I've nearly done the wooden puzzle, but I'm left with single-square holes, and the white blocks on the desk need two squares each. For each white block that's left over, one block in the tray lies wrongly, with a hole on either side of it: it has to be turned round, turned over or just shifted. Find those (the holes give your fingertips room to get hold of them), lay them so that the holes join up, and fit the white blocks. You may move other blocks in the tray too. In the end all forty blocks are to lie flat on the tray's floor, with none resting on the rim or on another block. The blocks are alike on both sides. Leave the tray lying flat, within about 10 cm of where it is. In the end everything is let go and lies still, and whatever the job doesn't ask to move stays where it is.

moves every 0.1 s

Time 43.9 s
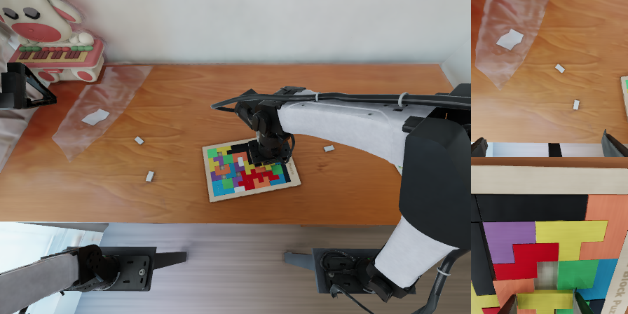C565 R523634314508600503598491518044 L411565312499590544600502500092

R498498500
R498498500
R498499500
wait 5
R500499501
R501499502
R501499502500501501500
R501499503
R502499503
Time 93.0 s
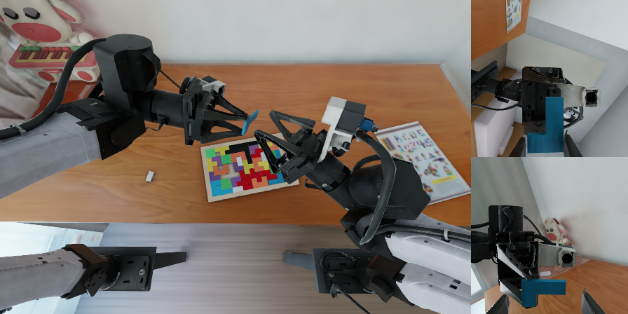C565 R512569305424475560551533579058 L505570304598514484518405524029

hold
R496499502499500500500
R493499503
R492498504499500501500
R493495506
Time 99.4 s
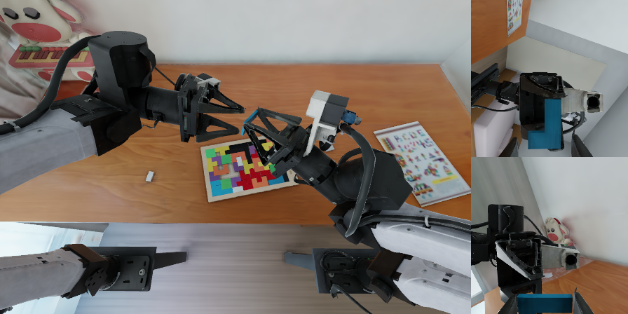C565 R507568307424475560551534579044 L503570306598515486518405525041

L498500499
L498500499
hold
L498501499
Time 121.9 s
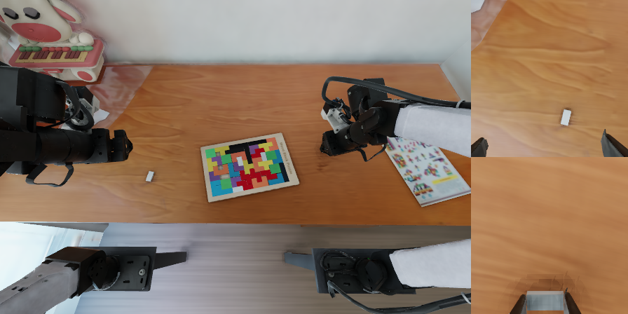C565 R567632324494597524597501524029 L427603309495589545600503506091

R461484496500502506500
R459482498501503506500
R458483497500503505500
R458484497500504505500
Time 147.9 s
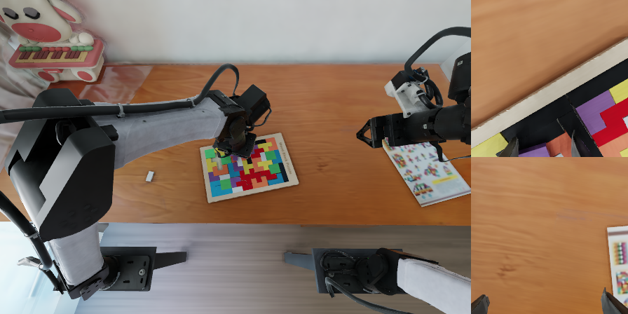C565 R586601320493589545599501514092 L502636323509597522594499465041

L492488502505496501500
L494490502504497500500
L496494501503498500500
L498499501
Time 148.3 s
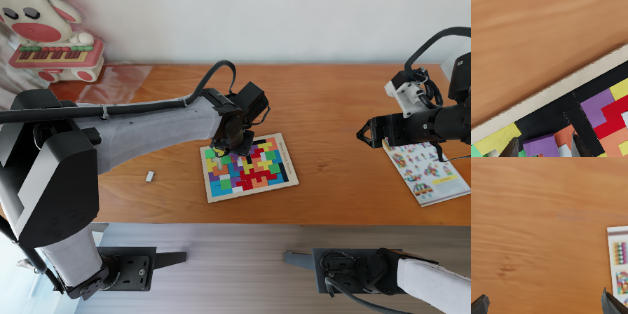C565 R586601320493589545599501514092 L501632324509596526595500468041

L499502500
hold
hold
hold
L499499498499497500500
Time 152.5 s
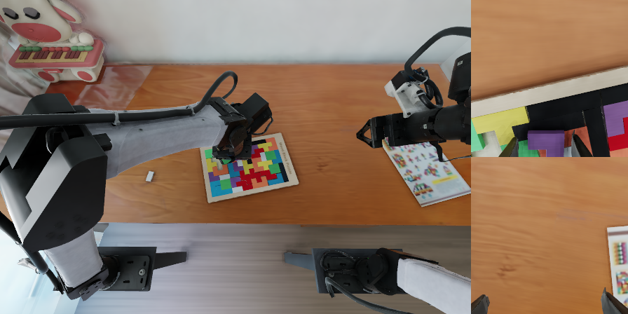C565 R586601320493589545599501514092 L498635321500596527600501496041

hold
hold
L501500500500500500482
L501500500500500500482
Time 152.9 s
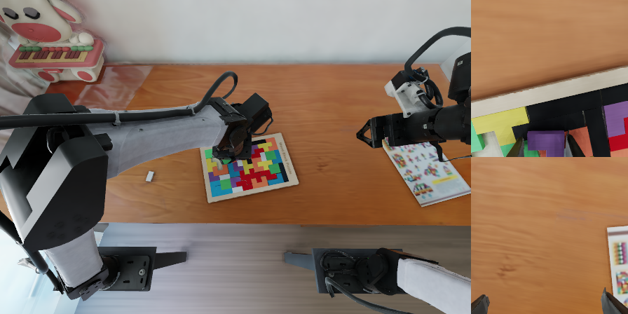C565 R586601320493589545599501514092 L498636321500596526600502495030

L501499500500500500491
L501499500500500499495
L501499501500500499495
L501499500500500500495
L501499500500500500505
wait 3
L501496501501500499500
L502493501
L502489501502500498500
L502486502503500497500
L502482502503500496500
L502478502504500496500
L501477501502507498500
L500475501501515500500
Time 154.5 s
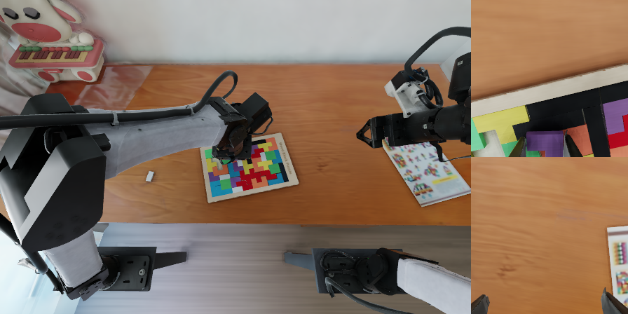C565 R586601320493589545599501514092 L498635320500597526600503492029

L499476501500521501500
L500474503501524501500
L498474505501525501500
L496474506501526501500
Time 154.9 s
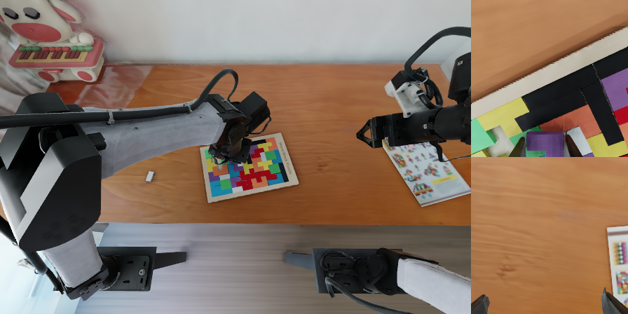C565 R586601320493589545599501514092 L497635318500598521595507469029

L496475507501527500500
L496476506500527500500
L495477505500527499500
L495478505500527499500
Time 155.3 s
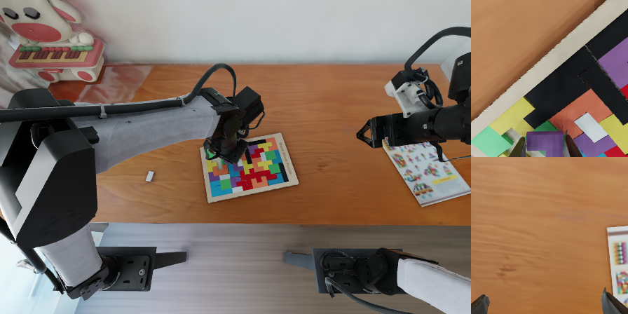C565 R586601320493589545599501514092 L494634318501599516583508445029

L494480504500528499500
L494481503500528498500
L494482503501528498500
L492484501500528498500
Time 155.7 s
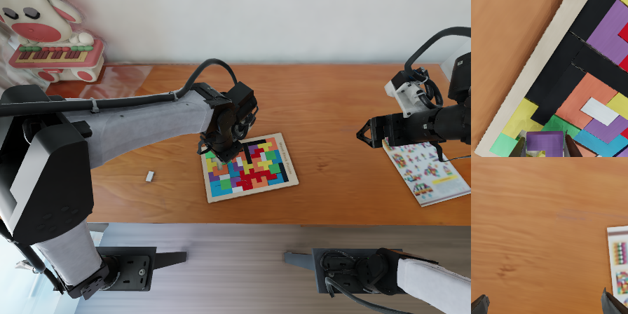C565 R586601320493589545599501514092 L492633318503599513566508425029

L491487499499528498500
L490490497499528498500
L492490497499520498500
L492492496499520498500
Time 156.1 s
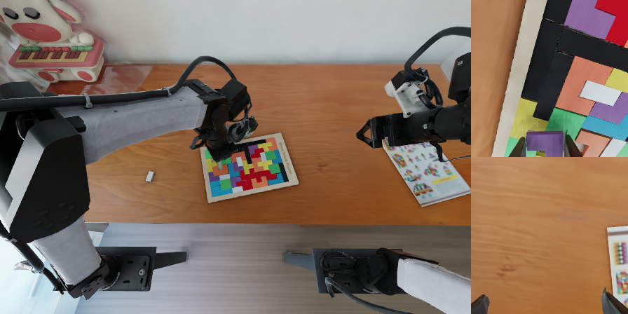C565 R586601320493589545599501514092 L490634318506599509545506411029

L492493496499521498500
L492493496499517498500
L492495496499519498500
L493497496499521498500
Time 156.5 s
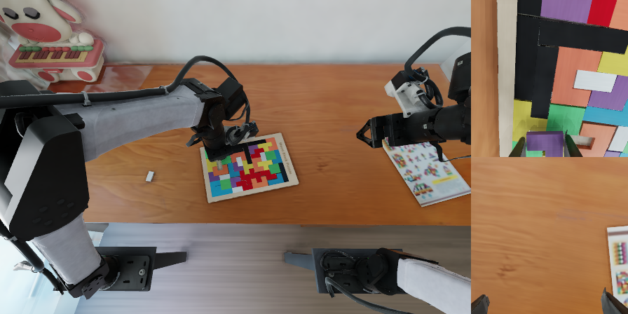C565 R586601320493589545599501514092 L488634318507600507528504404029

L493497496499517498500
L494496496499511498500
L495495496499505498500
L496495496
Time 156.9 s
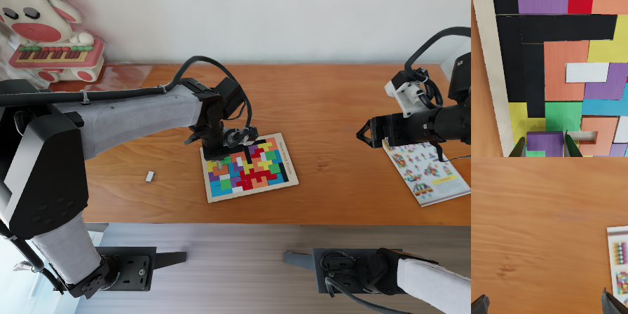C565 R586601320493589545599501514092 L488634318509599505517504401029

L496495496
L495495496
L497494498
L499493500
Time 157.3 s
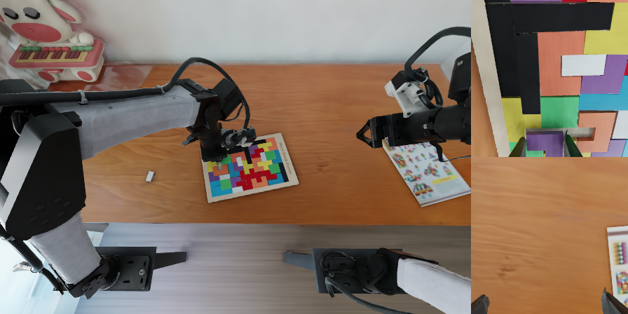C565 R586601320493589545599501514092 L487634317509600504517502401029

L500493500
L500496500
hold
hold
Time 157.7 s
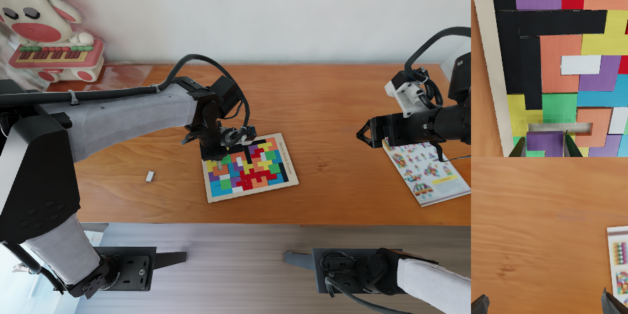C565 R586601320493589545599501514092 L487633317511599505517503401029

hold
L499503500499499501500
L498505500498499501500
L498506500498499501500
L499508500498499502500
L499510499497499502500
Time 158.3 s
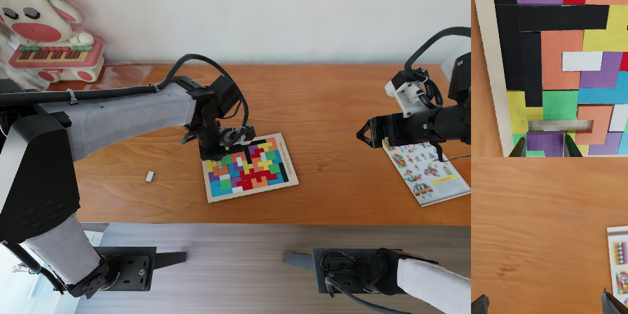C565 R586601320493589545599501514092 L486633317510599504517502402029

L500512499497499502500
L501511500497499502500
L500511500497499502500
L501511501
L501511502
L501511502
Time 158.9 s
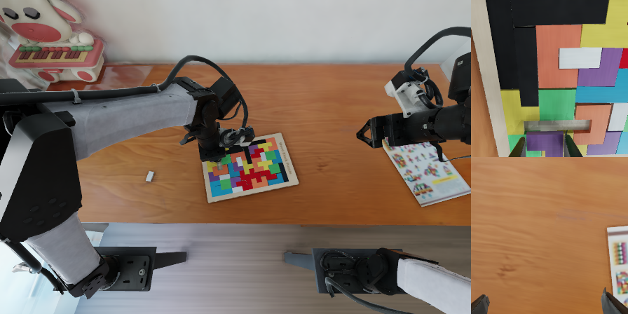C565 R586601320493589545599501514092 L485635316509600501517500401029

L502508502
L503502503
L503500503
L502500502
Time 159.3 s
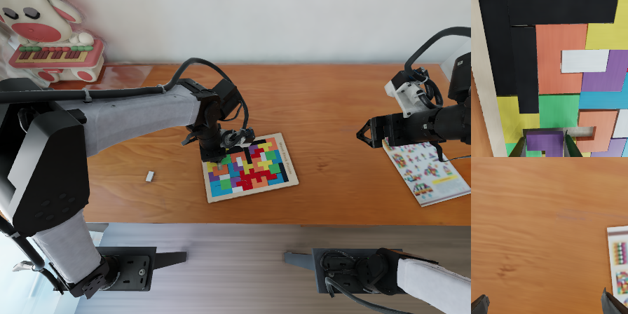C565 R586601320493589545599501514092 L486636316508600501517499402029

hold
hold
hold
L501500502
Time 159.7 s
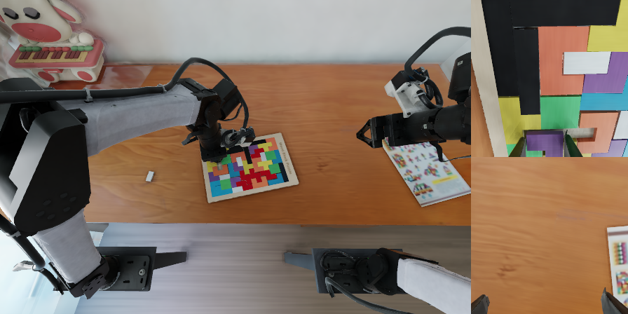C565 R586601320493589545599501514092 L486636316508600501518499402029

L503500503
L503500504501501500500
L503499505
L502499503
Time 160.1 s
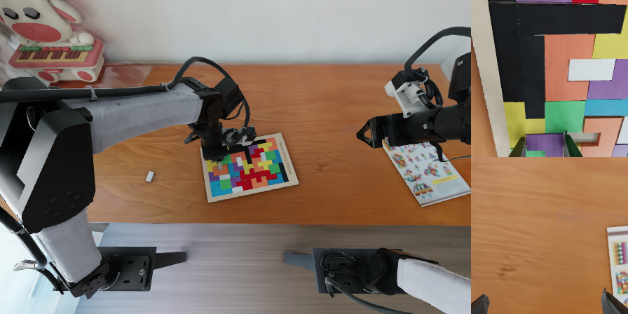C565 R586601320493589545599501514092 L487636317508600501518499402029

L501499502
hold
hold
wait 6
L500499501500501500514
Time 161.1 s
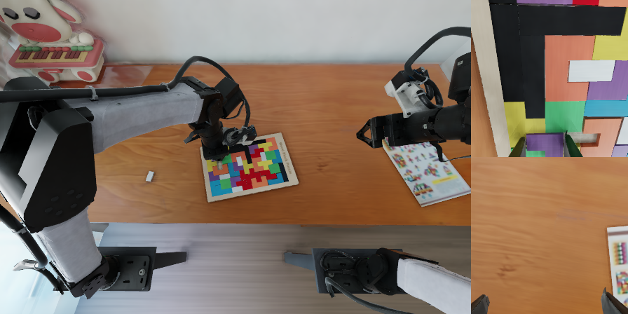C565 R586601320493589545599501514092 L487636318508600501518500402031

L500499501500501500512
L500500500500501500506
hold
L498501499
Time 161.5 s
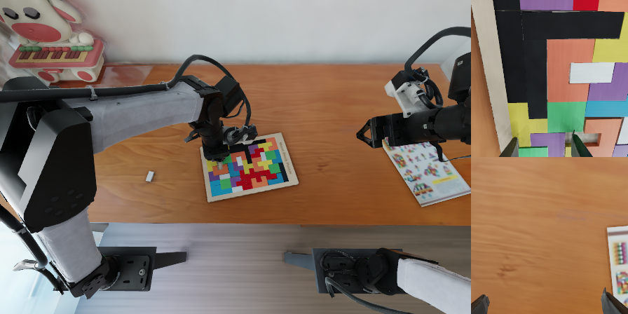C565 R586601320493589545599501514092 L487635318509600502517500401040

L498501499
L499499499
L499496500501500500500
L500493501502500499500
L500489501502500498500
L500486501503500498500
L501482501504499497500
L501482501504499497500
L500483501504499497500
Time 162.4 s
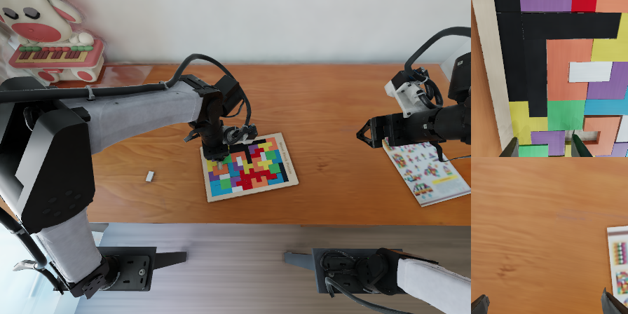C565 R586601320493589545599501514092 L488635318509600502517501401040

L500485500503499498500
L499487500503499498500
L499487500503499498500
L499487499502499498500
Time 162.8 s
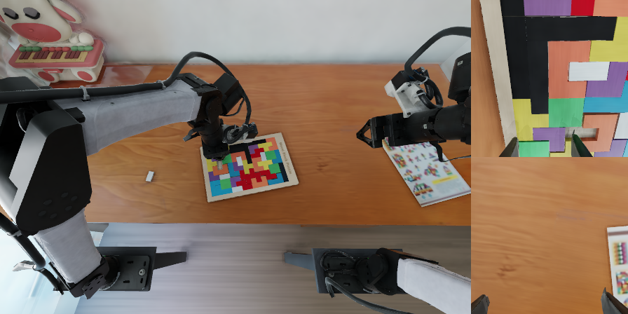C565 R586601320493589545599501514092 L488633319510599504517502401040

L499490499
L498496498
L497501497
L497503497
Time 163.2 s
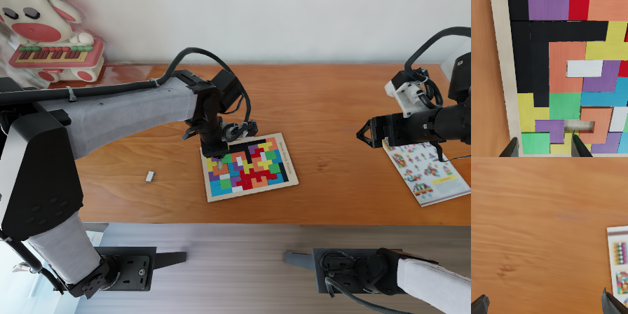C565 R586601320493589545599501514092 L488631319511599505517503401040

L499501499
hold
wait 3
L487496496500504499500
L472493492500509498500
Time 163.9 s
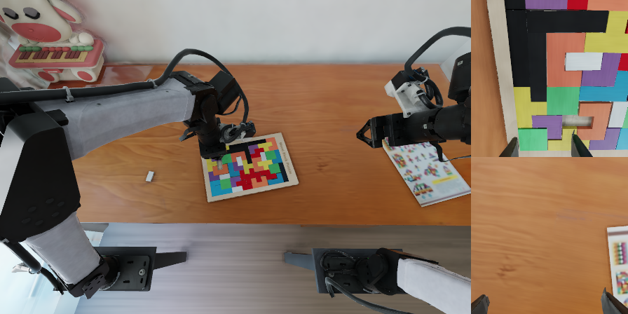C565 R586601320493589545599501514092 L484631317510599504517502401040

L468491491500511497500
L469493491501513496500
L469498489500514496500
L466502487500514496500
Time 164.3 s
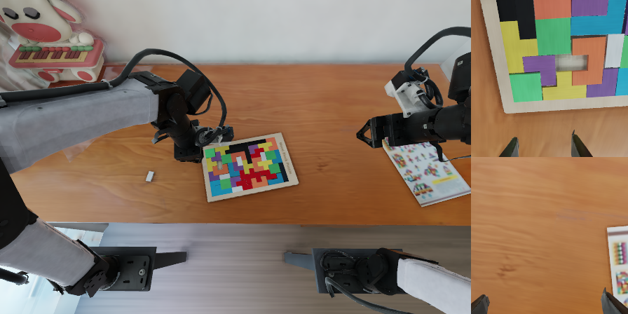C565 R586601320493589545599501514092 L471628314512599502510501401040

L478501492501512496500
L479502492501512496500
L475503490501513495500
L466505488501513495500
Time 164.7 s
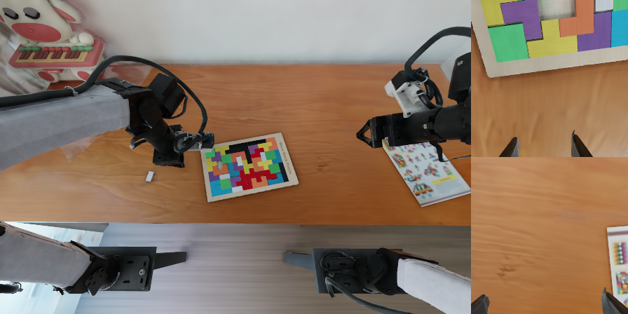C565 R586601320493589545599501514092 L460628310515599501504501400040

L478503493502511496500
L480504493502512495500
L477506491502513495500
L470508489502512495500
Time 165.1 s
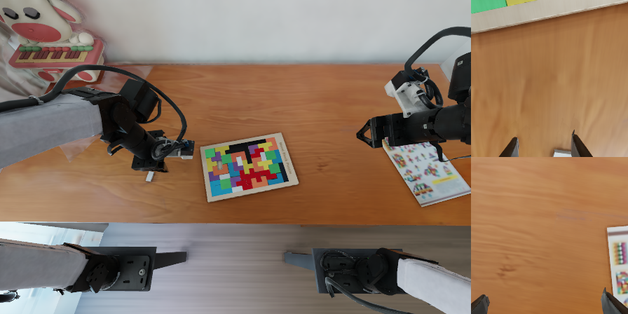C565 R586601320493589545599501514092 L449629307518598502498502400040

L478506492503512495500
L485506494503513495500
L489507495503513495500
L490508496503511495500
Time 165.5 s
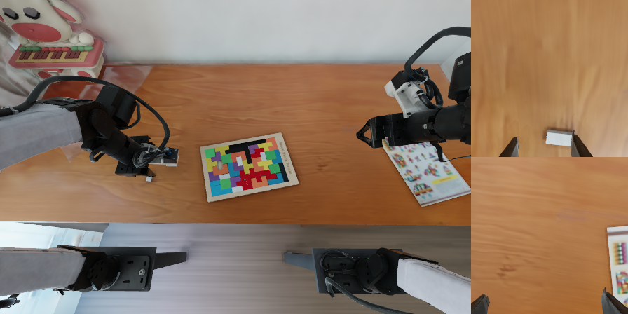C565 R586601320493589545599501514092 L441631305521598502491504401040

L492507496503510496500
L495506497502509496500
L497505498502508496500
L497505499502508496500
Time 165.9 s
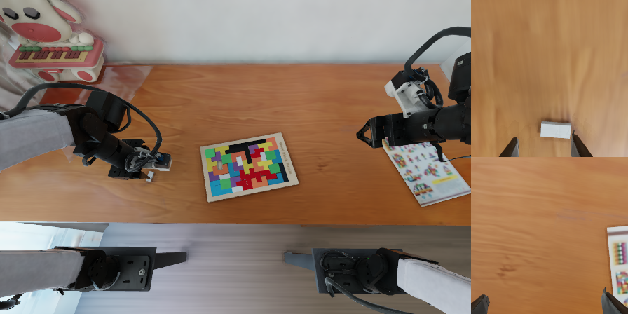C565 R586601320493589545599501514092 L438632304522597503486506401040

L497505498502507496500
L497505498502507496500
L499504499502506497500
L502503500501505497500
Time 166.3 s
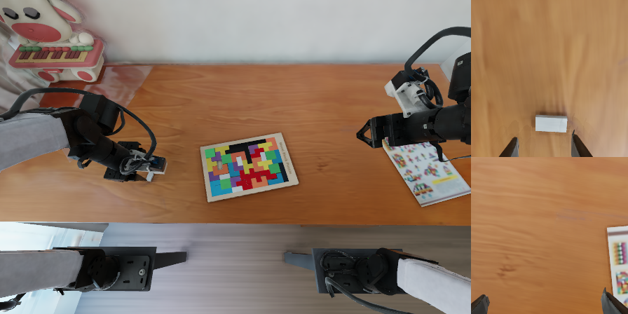C565 R586601320493589545599501514092 L435633303524597503483507402040

L504503501501504497500
L504503501501504497500
L504503501501503497500
L504503500500503498500
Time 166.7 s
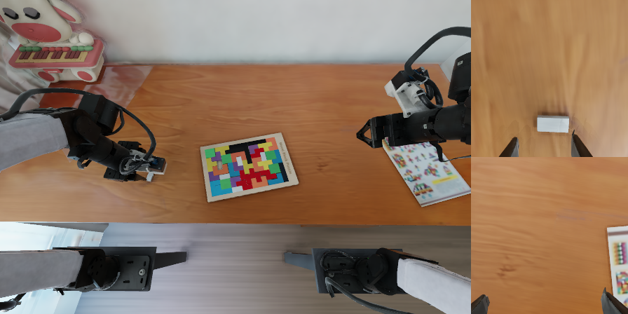C565 R586601320493589545599501514092 L435633303525597504481509402040

L504502499
L503502499
L502502500
L502502500
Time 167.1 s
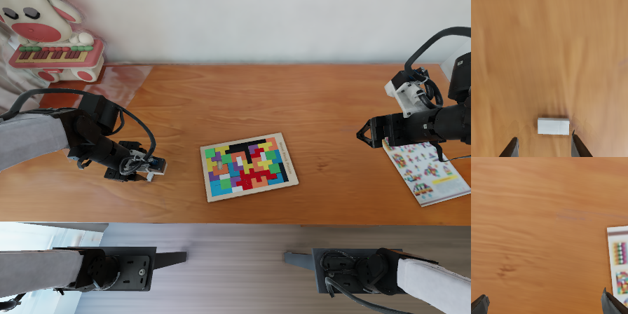C565 R586601320493589545599501514092 L436633303526597504480509402040

L501502499
L501502500
hold
hold
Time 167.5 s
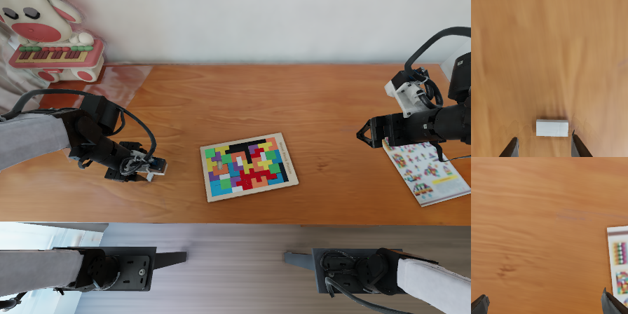C565 R586601320493589545599501514092 L436634303526597503480508402040

hold
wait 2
L499503500499500500500
L499506500498501500500
L499505500
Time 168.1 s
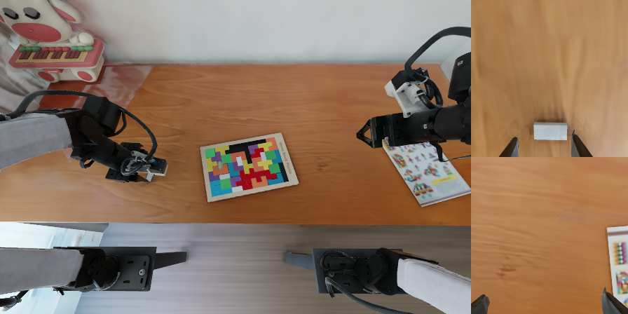C565 R586601320493589545599501514092 L436635302526597501480506402040

L500504499498501500500
L500504499498501500500
L500505499
L500505499498501500500
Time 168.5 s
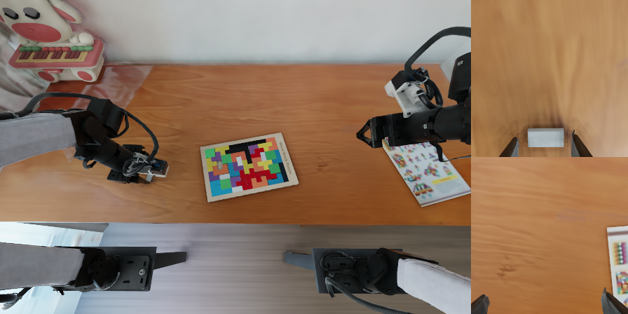C565 R586601320493589545599501514092 L436637302526597498479503402040

L500503499
hold
hold
hold
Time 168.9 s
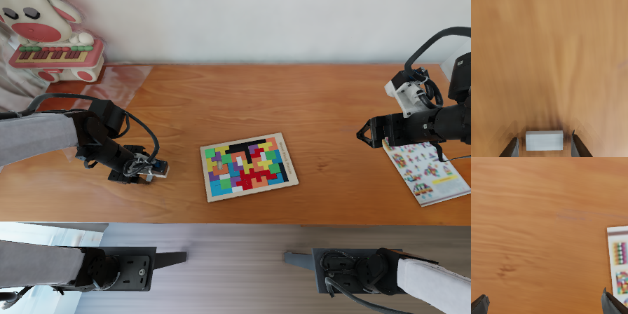C565 R586601320493589545599501514092 L436638301526597497479502402040

L500499501500500500483
L500499501500500500483
L500499501500500500491
L500499501500500500494
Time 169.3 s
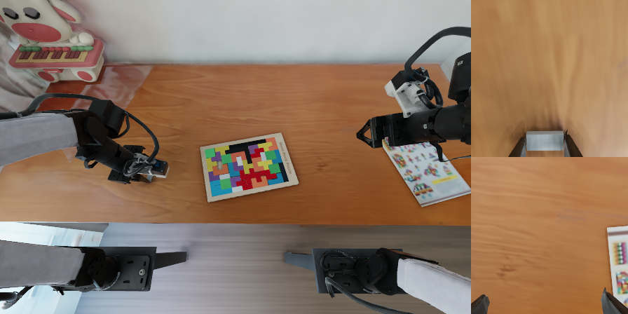C565 R586601320493589545599501514092 L436637301526597497479503402029

L500499501500500500494
L500499501500500500494
L500499501500500500504
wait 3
L500496502502500500500
L500493502503500500500
L500490503505500500500
L500486504507500500500
L500483505509500499500
L500483503509500499500
L514485502504496502500
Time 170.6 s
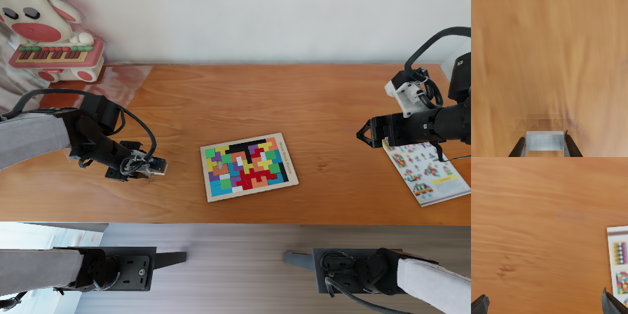C565 R586601320493589545599501514092 L436633304526596504479510403029

L529487501500492503500
L531489503499489504500
L532490507499486505500
L533493507499484505500
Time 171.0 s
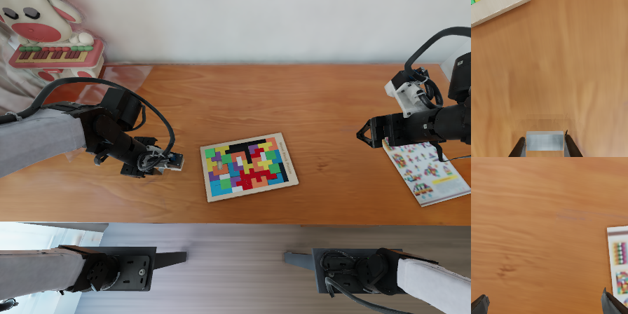C565 R586601320493589545599501514092 L448630305524597505482510402029

L537496507498484506500
L522499504498486505500
L522499505499486505500
L527499506500486505500
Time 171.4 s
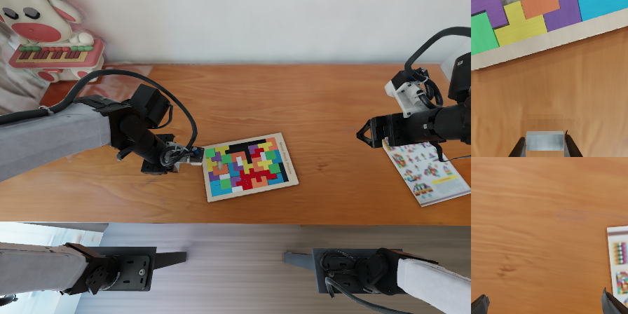C565 R586601320493589545599501514092 L459630306520598505491507401029

L537499507500487504500
L524500506501488503500
L524501507501487503500
L528501509502487503500
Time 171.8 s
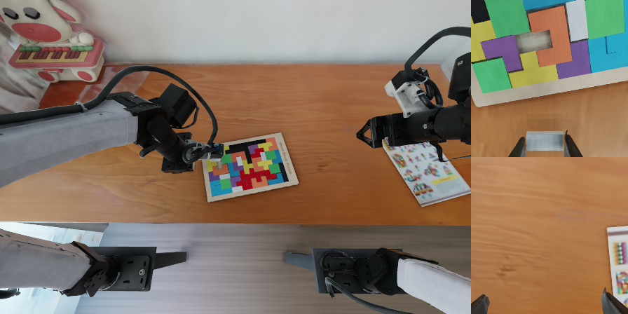C565 R586601320493589545599501514092 L470630308517598505498506400029

L534501510503488503500
L526501508503488503500
L521502508503488502500
L517502509504488502500
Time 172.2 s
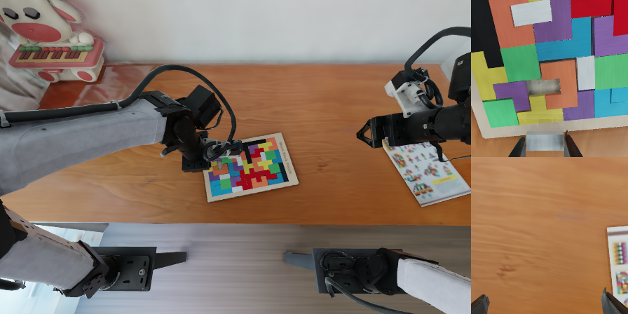C565 R586601320493589545599501514092 L479631309515599507505506400029

L516503508504489501500
L513502507504491501500
L511501507503492501500
L510501507503493501500
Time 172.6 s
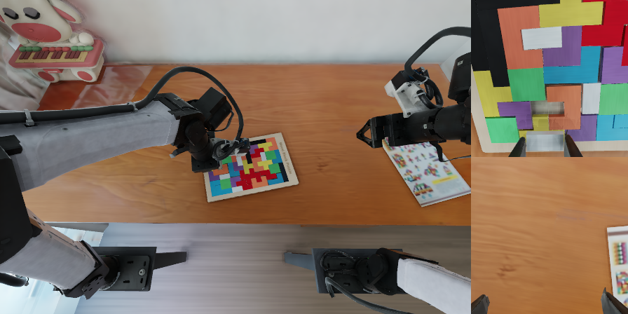C565 R586601320493589545599501514092 L484632310514599509512507401029

L509501507503493501500
L509501506504494501500
L509501506504494501500
L507500506504495501500
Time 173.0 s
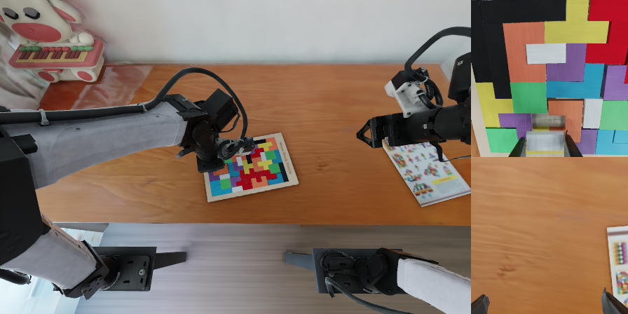C565 R586601320493589545599501514092 L486633310514599510515508401029

L504500505503496501500
L502499505503497501500
L502499505503497501500
L502498505503498501500
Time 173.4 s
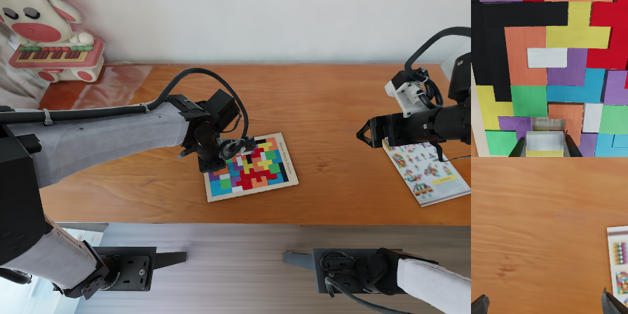C565 R586601320493589545599501514092 L487633310513599510517508402029

L502499505503498501500
L501499504503498501500
L500500503
hold
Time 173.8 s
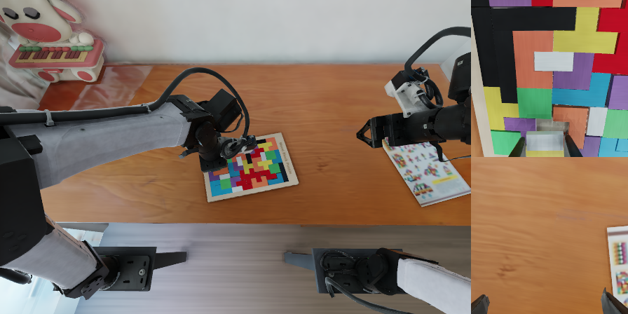C565 R586601320493589545599501514092 L487633311512598513518510402029

hold
hold
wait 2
L501503498499501501500
L501506498498501501500
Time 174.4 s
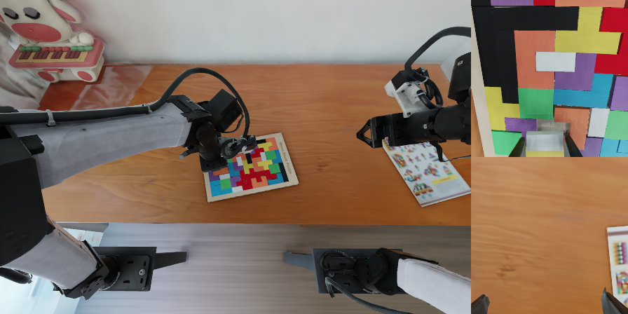C565 R586601320493589545599501514092 L487634311512598513518510402029

L501507498497502502500
L499506498498501502500
L498505497
L498503497
